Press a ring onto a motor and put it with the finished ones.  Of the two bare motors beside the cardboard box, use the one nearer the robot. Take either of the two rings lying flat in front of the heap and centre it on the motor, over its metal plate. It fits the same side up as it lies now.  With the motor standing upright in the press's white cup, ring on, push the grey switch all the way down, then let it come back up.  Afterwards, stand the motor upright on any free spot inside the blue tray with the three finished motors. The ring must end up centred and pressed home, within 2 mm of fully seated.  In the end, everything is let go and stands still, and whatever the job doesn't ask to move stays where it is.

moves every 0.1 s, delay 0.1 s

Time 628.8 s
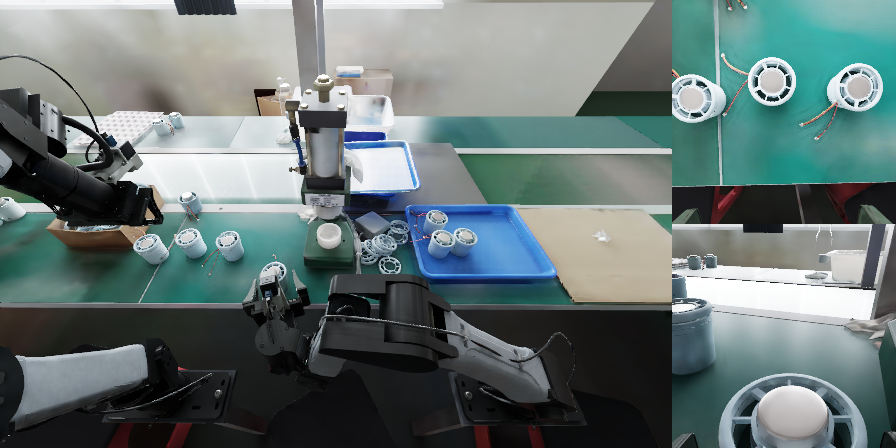C548 R465632330475501597597497525088 L407589334501592540600499500075

hold
R500502503
R499502506
R499502506
R499502505
R499502503
R499502503
R500503503
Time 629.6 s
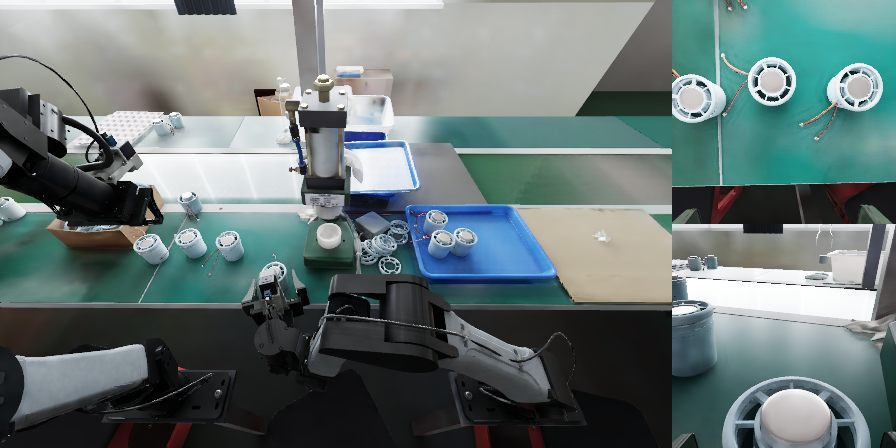C548 R464631330475501597597497525088 L407589334501592540600499500075

R501503503
R501503503
R502503503
R502503503
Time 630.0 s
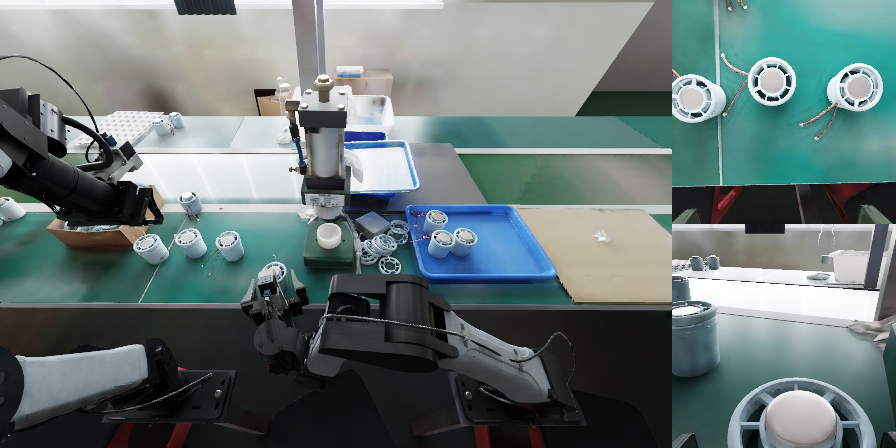C548 R464631330474501597596497526088 L407589334501592540600499500075

R502503502
R501503501
R501503500
R501503500
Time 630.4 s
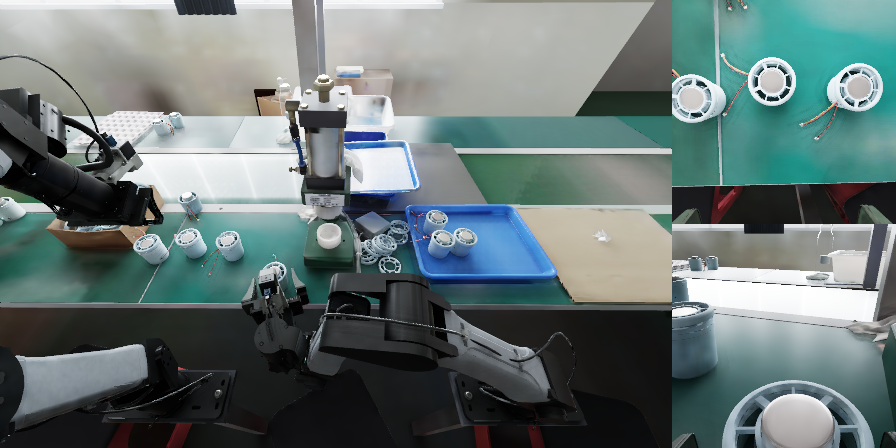C548 R464631331474501597597497526088 L407589334501592540600499500075

R501503500
R501503500
R501503500
R501503500
R501503500
R501503500
R501503500
R501503500
R501503500
R501502500
R501502500
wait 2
R500501500500500500460
R500500500500500500460
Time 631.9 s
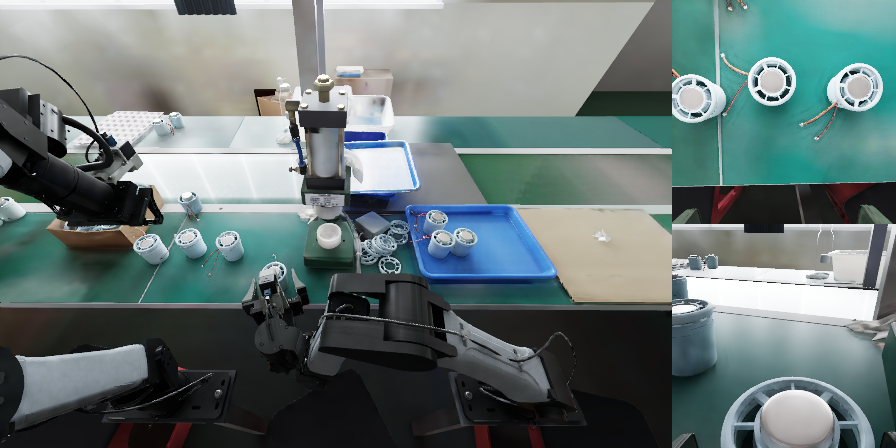C548 R464632331474501597597497526069 L407589334501592540600499500075

R500500500500500500475
R500500500500500500489
R500500500500500500490
R500500500500500500490
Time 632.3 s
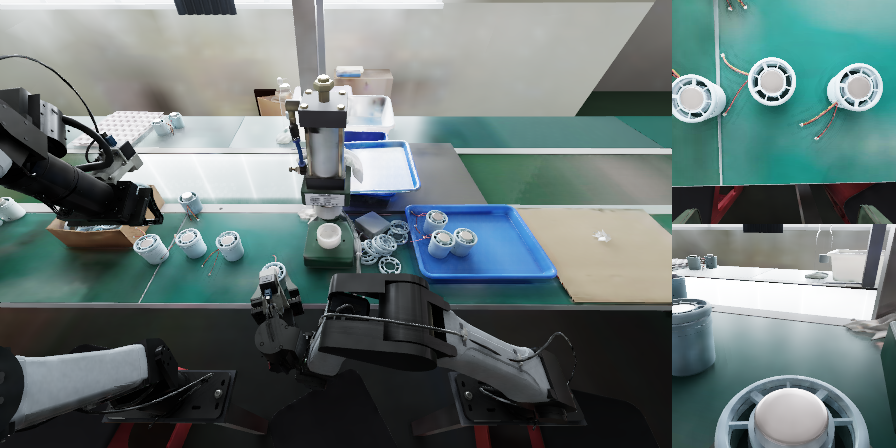C548 R464632331475501597597497525054 L407589334501592540600499500075

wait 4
R500490500
R500480500
R505463500
R511446500
R522436500501503504490
R529432500502506507490
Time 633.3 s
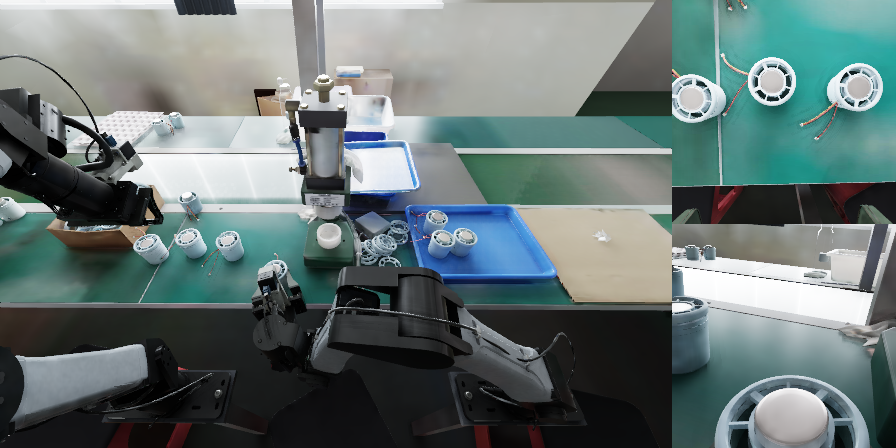C548 R467624331475504597596492526054 L407589334501592540600499500075

R538449500502509505490
R546466500501512503490
R538478500501511501490
R540481501501512503490
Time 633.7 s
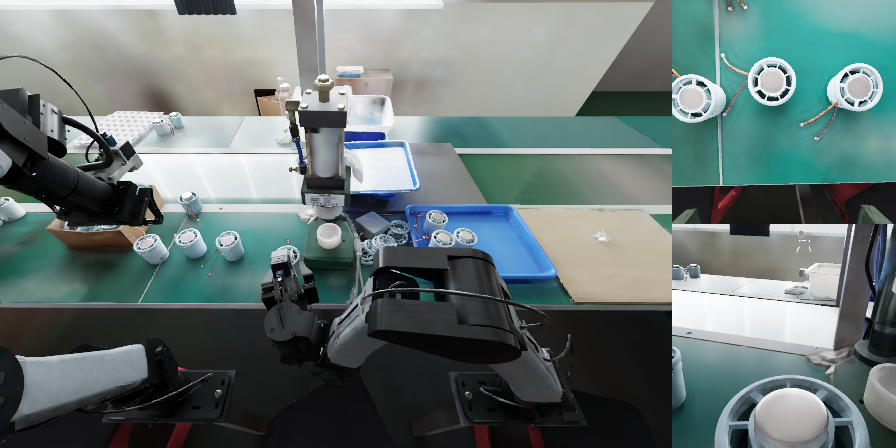C548 R477616331482503598598493518054 L407589334501592540600499500075

R543480500501513504490
R539480500501511503490
R536480504501511504490
R533481507501510505490
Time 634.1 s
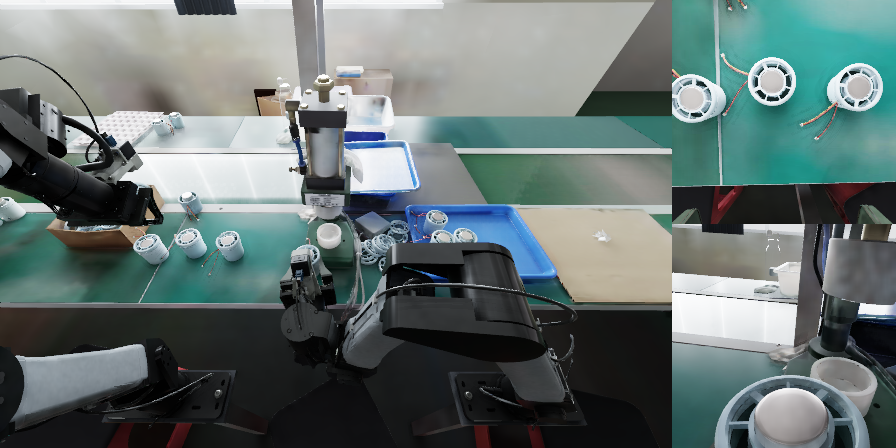C548 R486615331490502599599492510054 L407589334501592540600499500075

R531483508501509505490
R523483511502507505490
R515483511502505505490
R511485511501503503490
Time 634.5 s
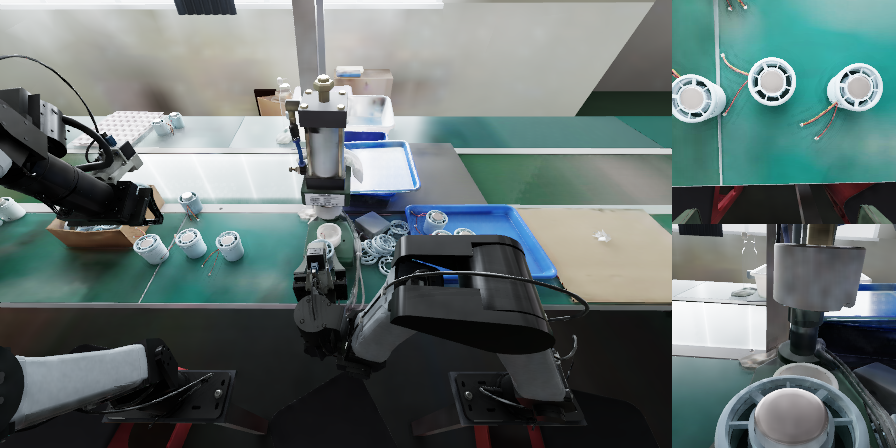C548 R493614335497501600600495503054 L407589334501592540600499500075

R507487507
R504487505
R503486506
R502486507
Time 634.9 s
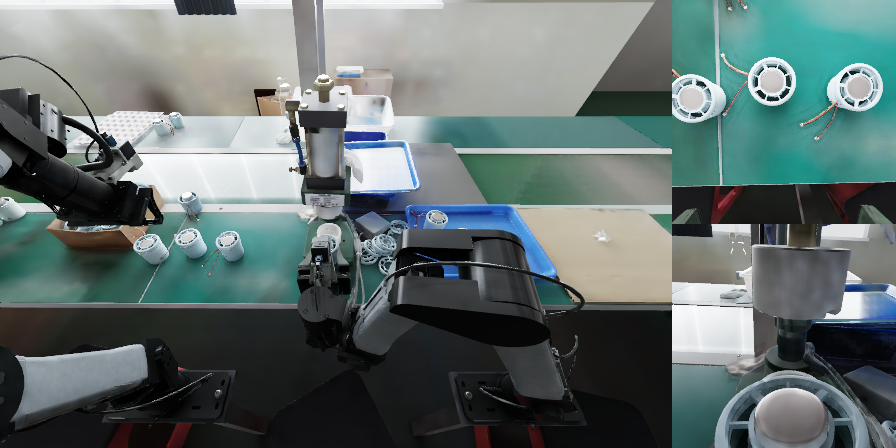C548 R495614338500502600600494500054 L407589334501592540600499500075

R501486508
R500486508501499503490
R499485505501499503490
R498485502501499503490
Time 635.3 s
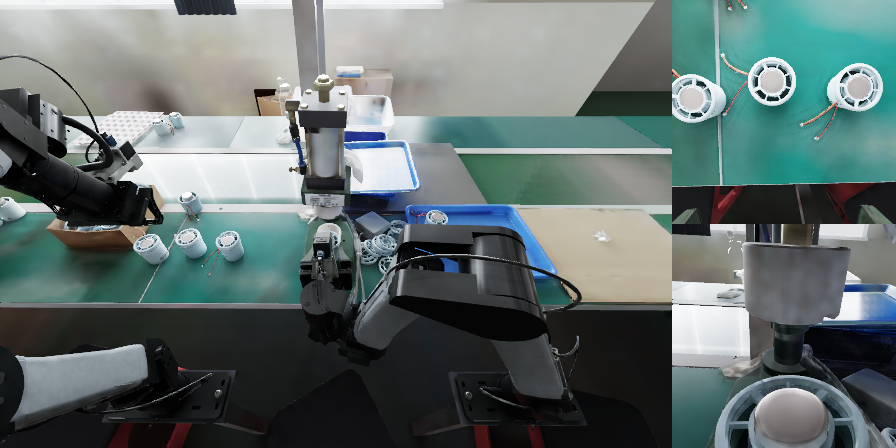C548 R496614341501502600600494499054 L407589334501592540600499500075

R498485500501499503490
R498484500501499504490
R498484500502500504490
R498483500502500505490
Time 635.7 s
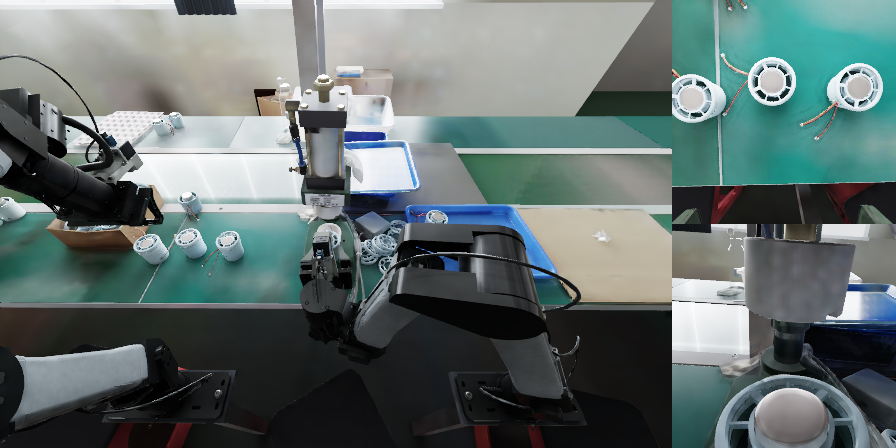C548 R496614341500502600600493500054 L407589334501592540600499500075

R498484500502500504490
R498487500501500503490
R499492500
R499496500
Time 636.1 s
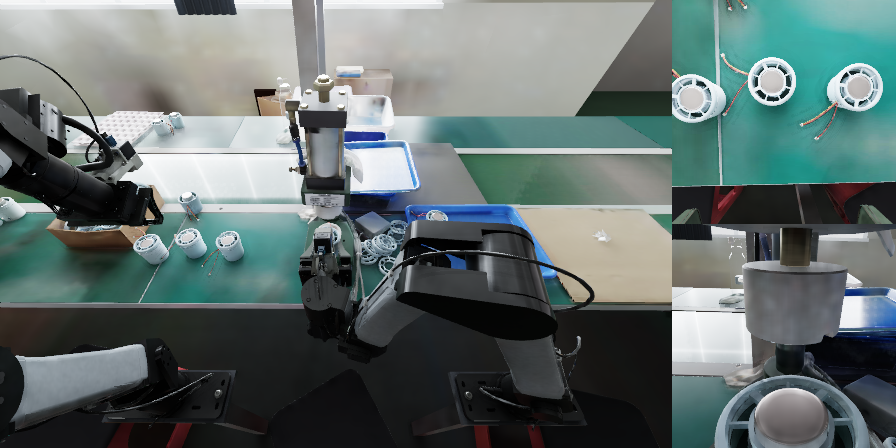C548 R496610341500501600600497500054 L407589334501592540600499500075

hold
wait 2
R501503507501500499490
R502504514502500500490
R502506520503500499490
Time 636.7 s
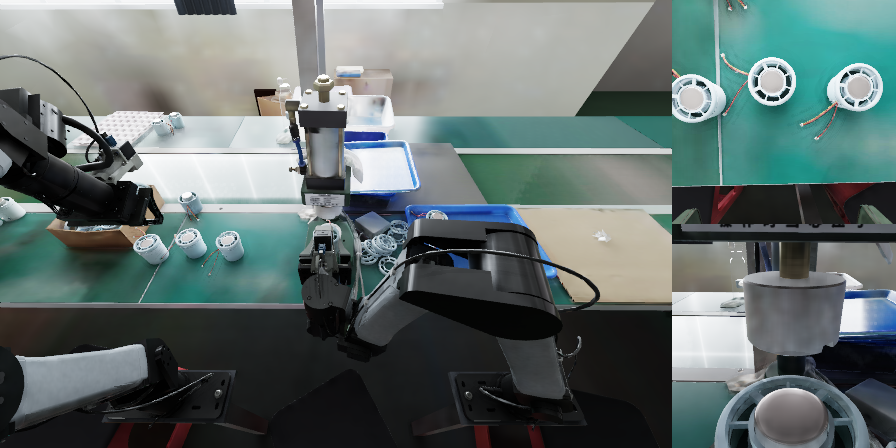C548 R496608342501499600600501499054 L407589334501592540600499500075

R501512522502499495490
R500516524502499493490
R502514530502500494490
R508515529501503494490
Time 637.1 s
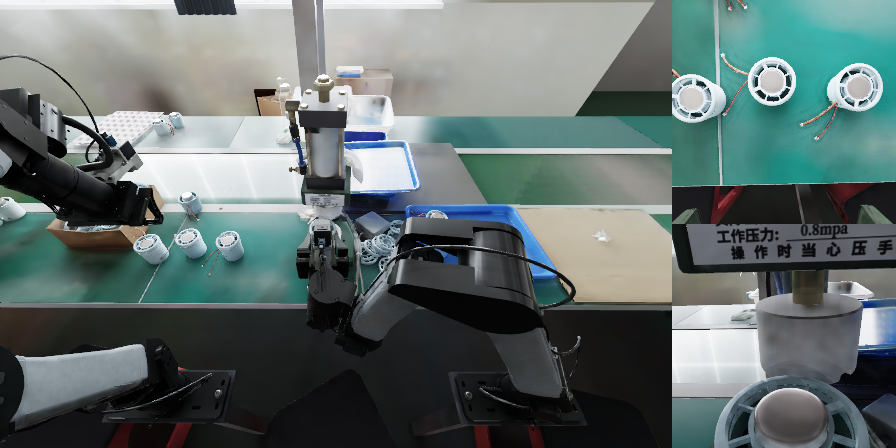C548 R493607344496496600600502505054 L407589334501592540600499500075

R515516532500506494490
R522516533500509496490
R528518531499512497490
R532519530498514497490
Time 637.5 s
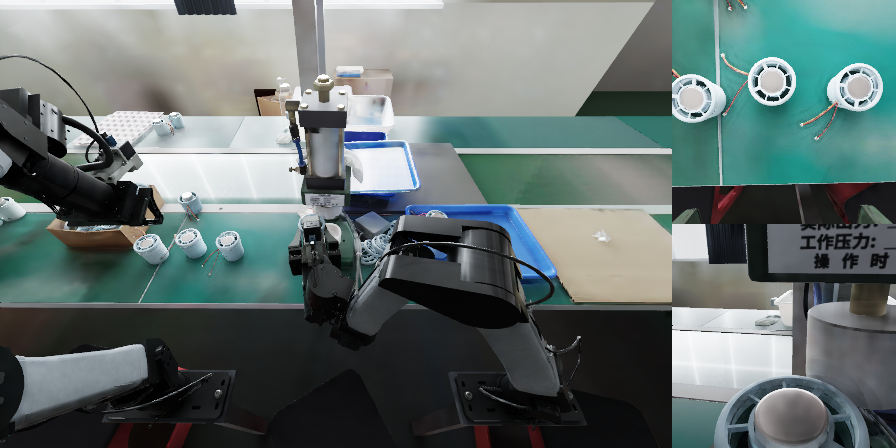C548 R487607347486492599599499514054 L407589334501592540600499500075

R536519530497516498490
R538520531497517498490
R540522532497519498490
R542522531496520498490
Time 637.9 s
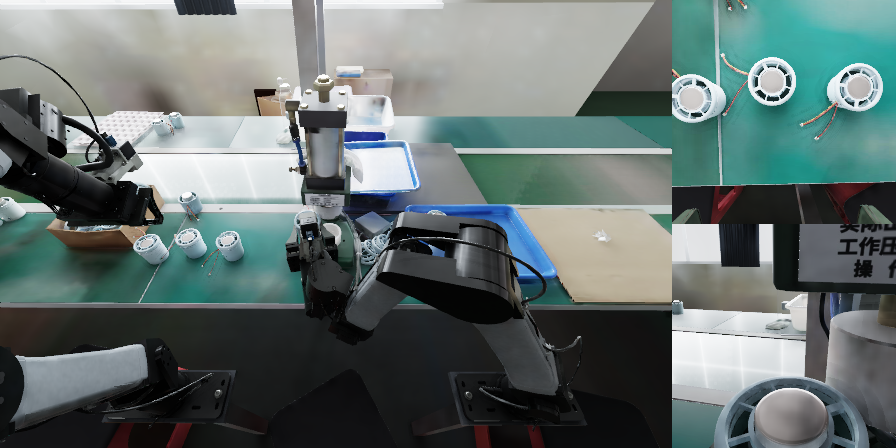C548 R484606350481491598598498519054 L407589334501592540600499500075

R544523528496521498490
R545522527496521499490
R546522526495521499490
R547523525495522499490
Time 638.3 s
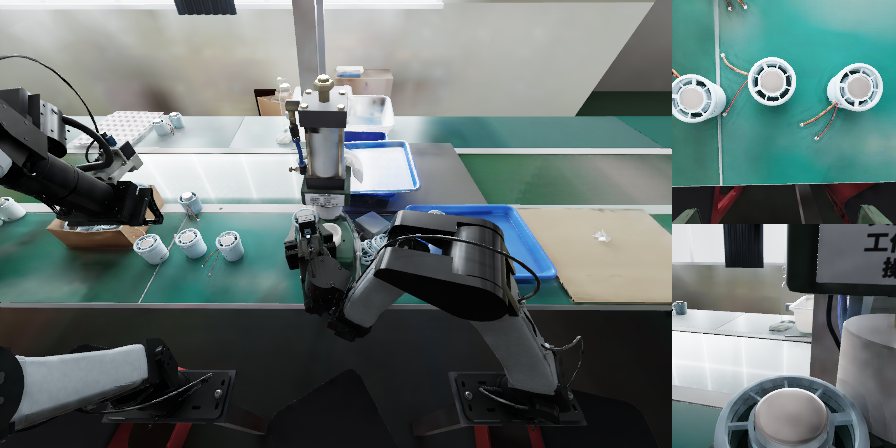C548 R483606351480491597598498520054 L407589334501592540600499500075

R547522524495522499490
R547521524496522500490
R547521524496522500490
R547521524496522500490
R535517516496517500490
R523512508497512500490
R517510505497510500490
R510508493496508500490
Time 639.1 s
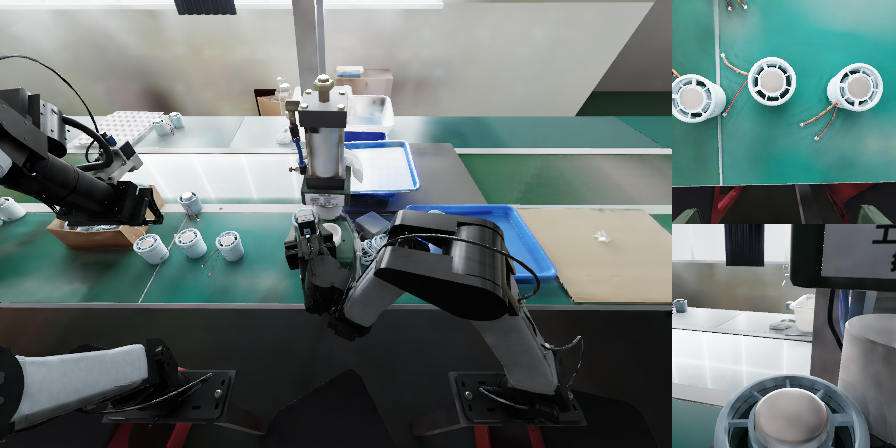C548 R483607351479491597598497520054 L407589334501592540600499500075

R502505481496506500490
R509506473496509502490
R514506470496511503490
R516508473496510502490
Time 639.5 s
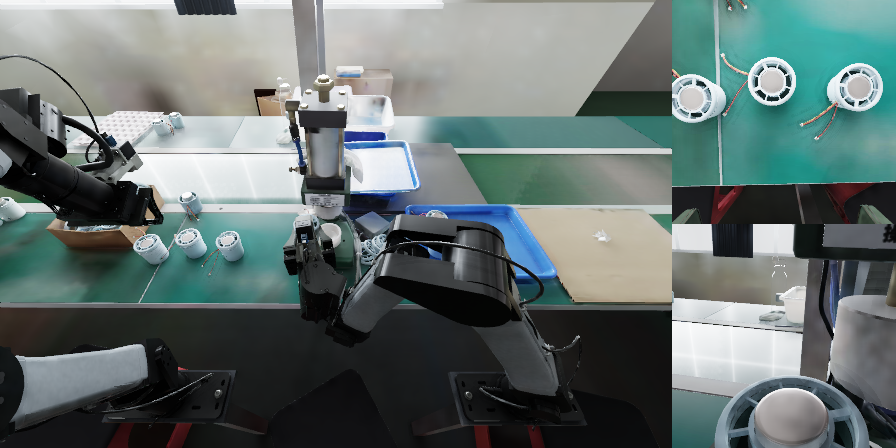C548 R484608347485494599599495514054 L407589334501592540600499500075

R522510481496509501490
R525511488496508500490
R524510490497507500490
R516508491498505501490
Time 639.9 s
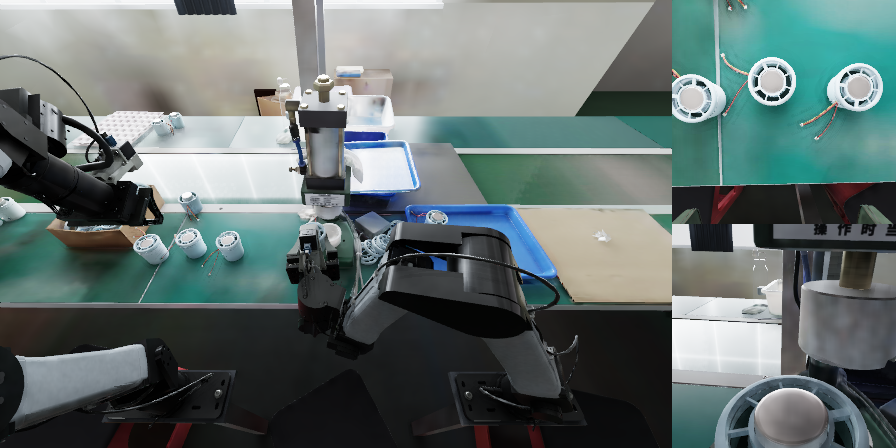C548 R490609343495497600600496505054 L407589334501592540600499500075

R514507492498503500490
R513507492
R514507493499502500490
R513507493
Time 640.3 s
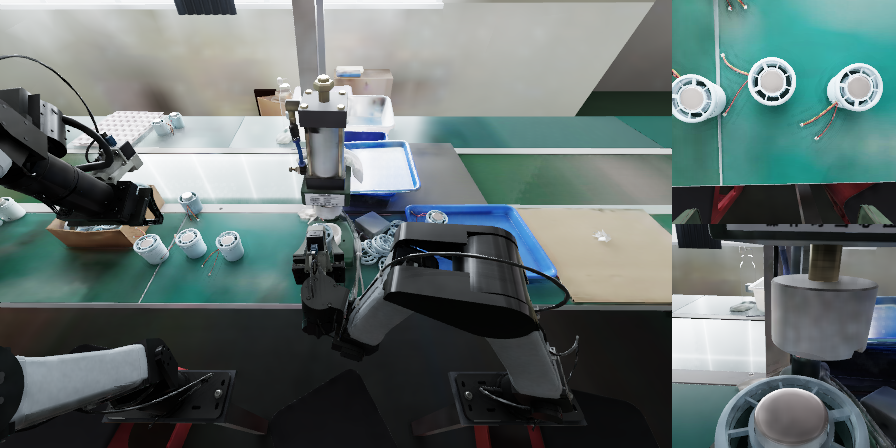C548 R493610342498498600600497502054 L407589334501592540600499500075

R514507494499503500490
R513508494498502499490
R510506495
R508505495
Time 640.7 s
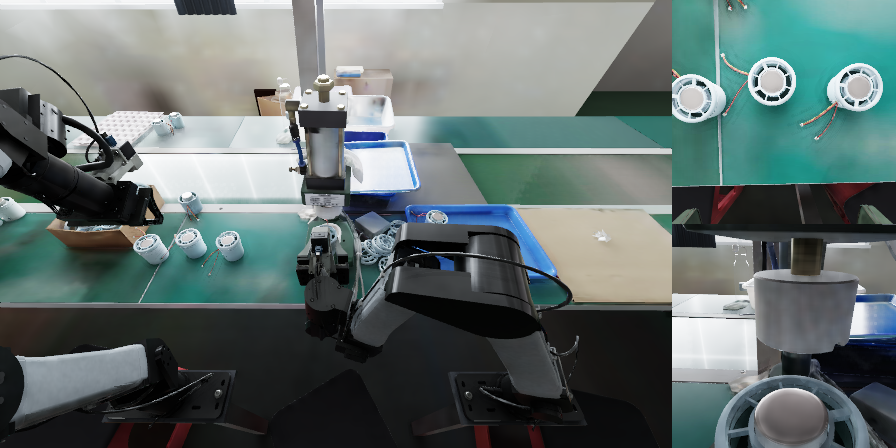C548 R495610342499498600600497501054 L407589334501592540600499500075

R507505495
R507506495
R507506495
R504505496
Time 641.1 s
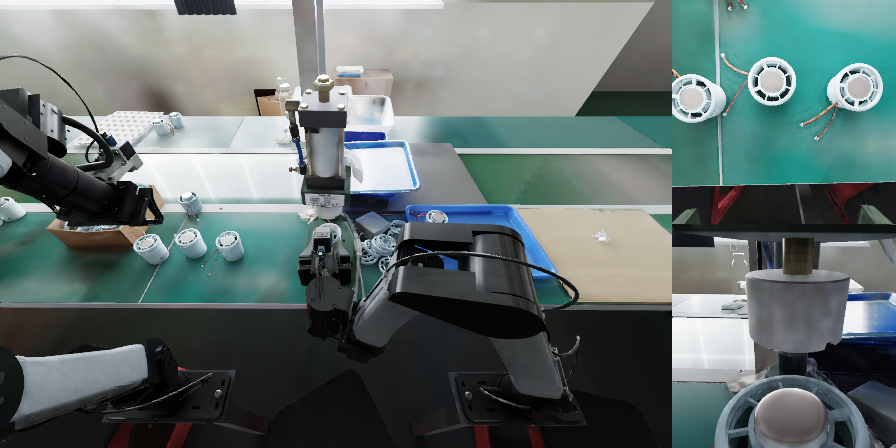C548 R496611341500499600600497500054 L407589334501592540600499500075

R502503497
R500501497
R499501498
hold
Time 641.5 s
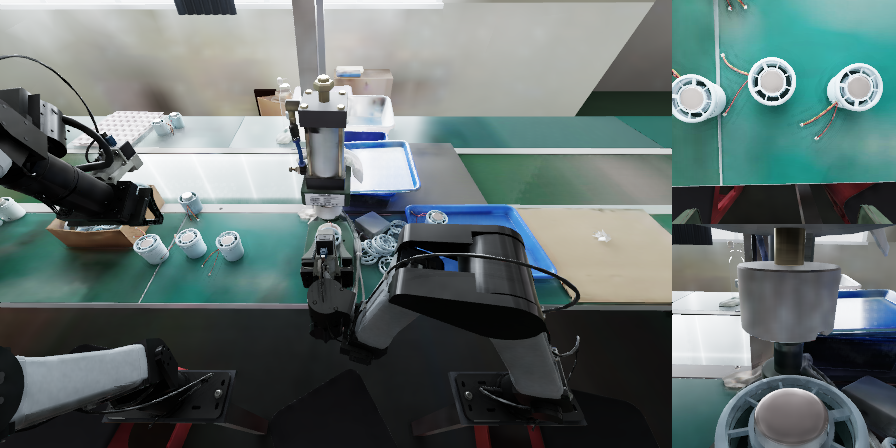C548 R497612341500499600600497500054 L407589334501592540600499500075

hold
hold
R500500507500499499490
R500500513501497499490
R499500519501496499490
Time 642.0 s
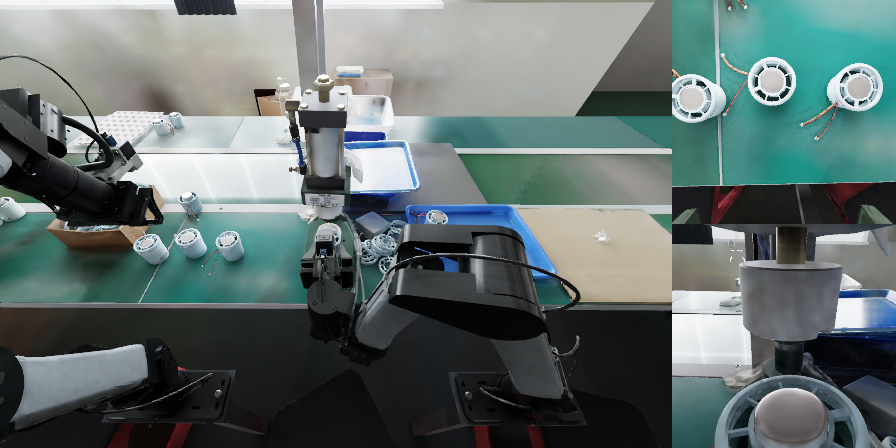C548 R496612341500499600600497500054 L407589334501592540600499500075

R499500524501495498490
R499502526500494497490
R497502526500492497490
R496501522502495498490
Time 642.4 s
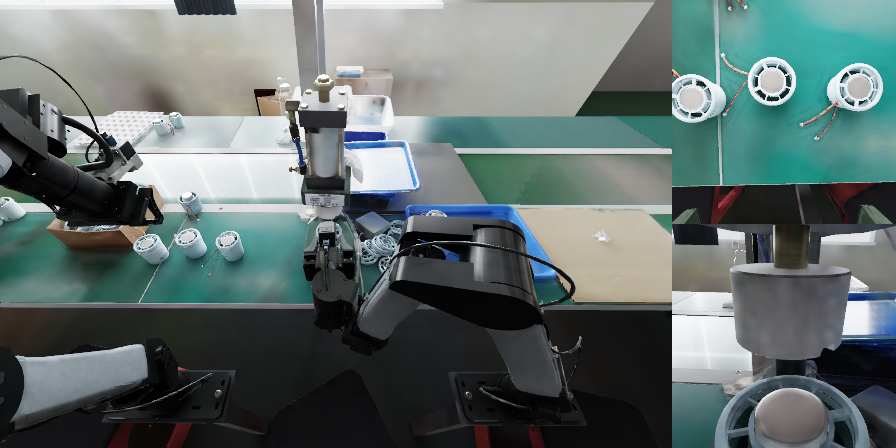C548 R497612347496500600600496504054 L407589334501592540600499500075

R497500519503499500490
R497502517504502500490
R496506518503504499490
R498510519502505497490
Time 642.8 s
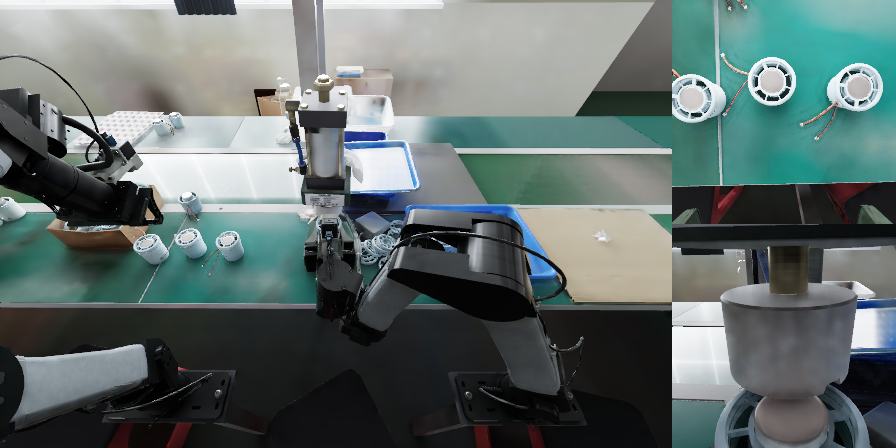C548 R496610350496496600600500504054 L407589334501592540600499500075

R500510518501504496490
R501508516501504497490
R501508516501503497490
R500509517501502497490
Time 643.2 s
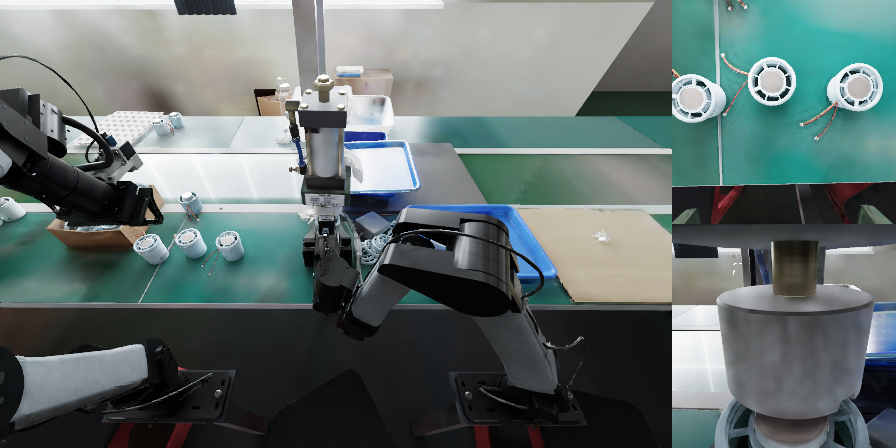C548 R496610353498495600600499502054 L407589334501592540600499500075

R500509516500502497490
R500509514
R499508511
R498509509
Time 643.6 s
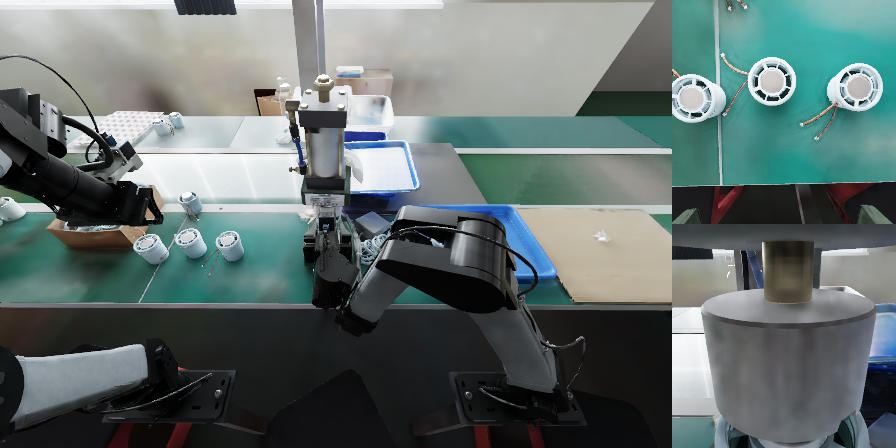C548 R496610355500494600600499500054 L407589334501592540600499500075

R498509509
R498509509
R499509509
R500509507
R499506504
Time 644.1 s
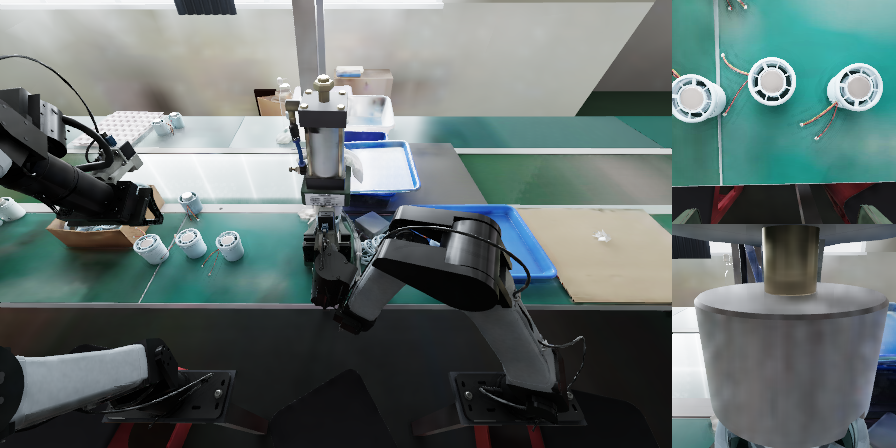C548 R497612357501495600600498499054 L407589334501592540600499500075

R498502502
R498500501
hold
hold
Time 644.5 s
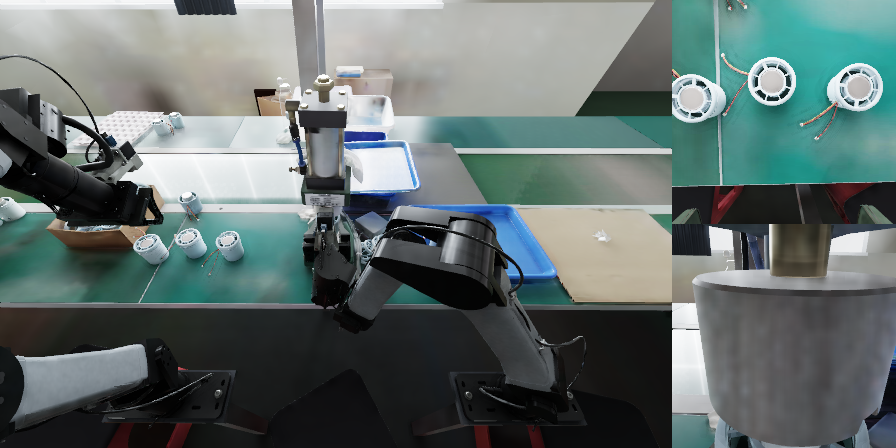C548 R496612357500495600600497499054 L407589334501592540600499500075

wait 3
R500502500
R500504500
R501506500
R501506500
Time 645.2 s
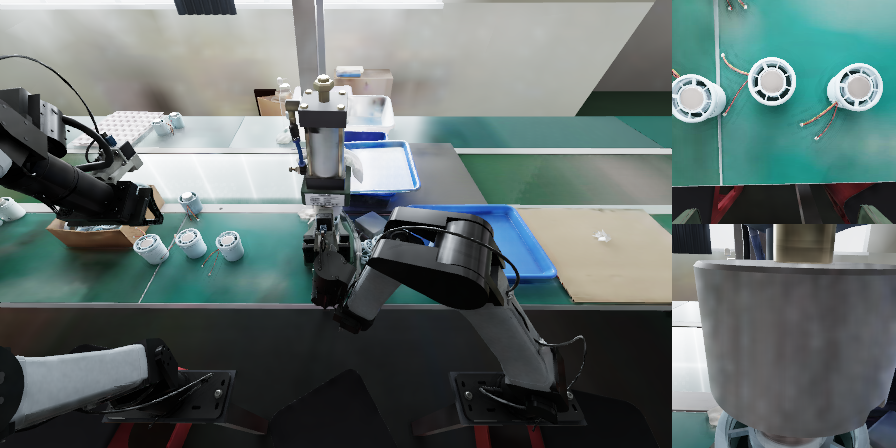C548 R496614357500495600600496499054 L407589334501592540600499500075

R501505501499500501490
R500505501497500501490
R500506501496500501490
R501505500496500503490
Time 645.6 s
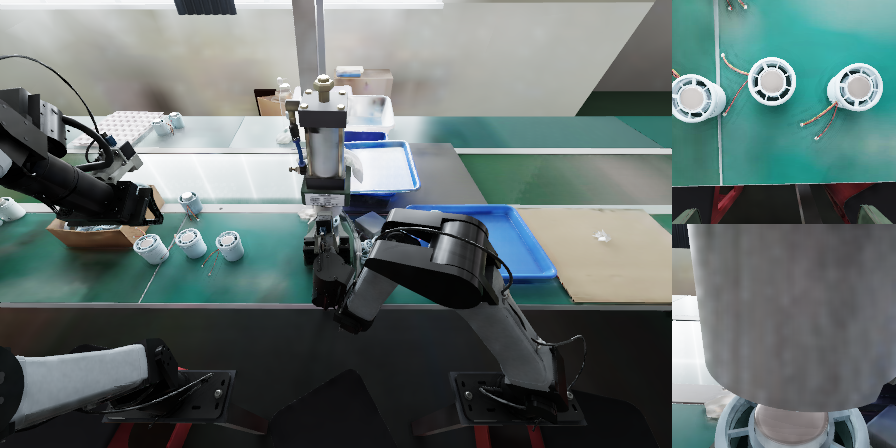C548 R496615358500497600600496499054 L407589334501592540600499500075

R502504499497500502490
R502504499
R502503499
R502503499
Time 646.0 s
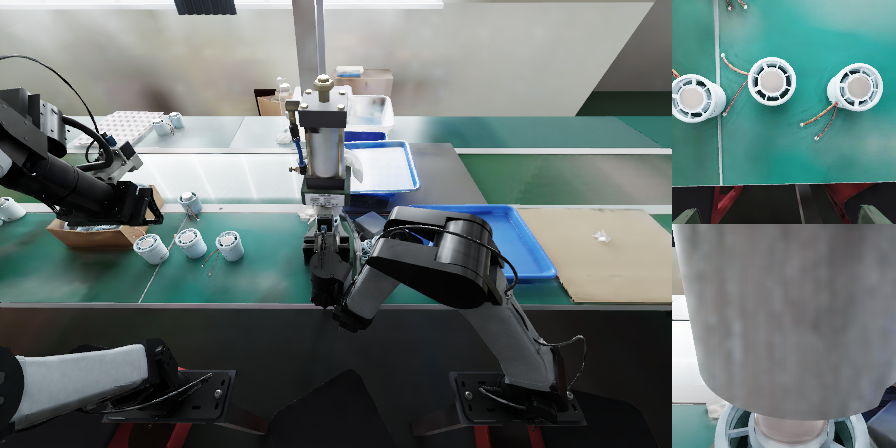C548 R496616358501498600600498499054 L407589334501592540600499500075

R501503499
R501503499
R501503499
R501503499
R501503499498499500528
R501503499498499500528
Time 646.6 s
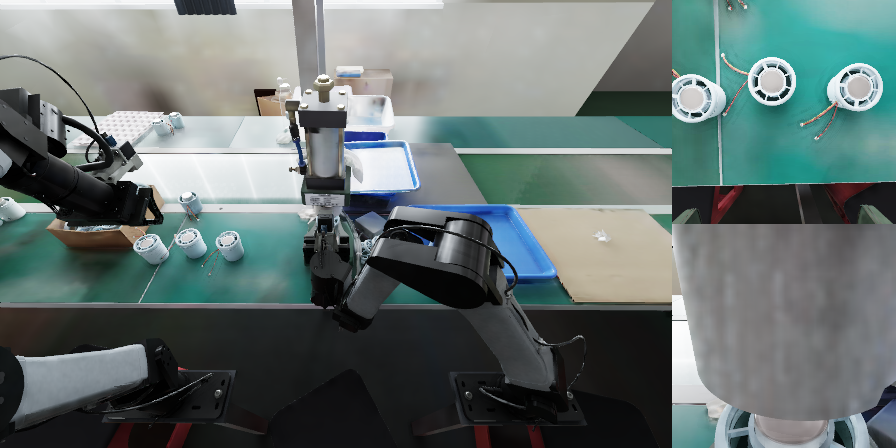C548 R496617358501499600600496499064 L407589334501592540600499500075

R501500498499499501517
R503498498
R503498498
R503498498
